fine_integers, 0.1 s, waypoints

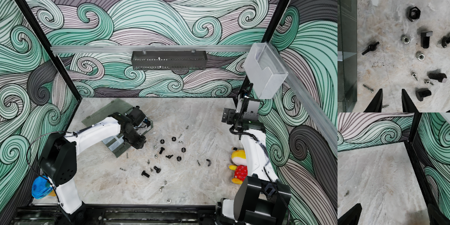R 400 -399 245, 76 -15 -64, -20 -98 0, 92. L 318 79 98, 10 -17 -98, -56 -82 8, 27. Camera -109 -85 866, 64 1 -76, 1 -100 -1
39986,-39941,24471,27561,-2757,13010,9160,31792,7868,9818,28729,-8708,2217,2656

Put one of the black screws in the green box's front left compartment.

39941,-39933,24502,27511,-2723,13125,9160,31134,2388,9908,29011,-8165,3219,2696
